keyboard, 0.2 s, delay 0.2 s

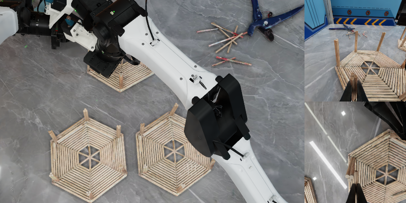R -73 810 397, -20 97 10, 52 2 85, 4. L -113 821 499, 98 17 1, 2 -3 -100, 9. Camera 875, 5 94 35, 100 -5 0

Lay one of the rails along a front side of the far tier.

R> a1 f5 x3 L> x3
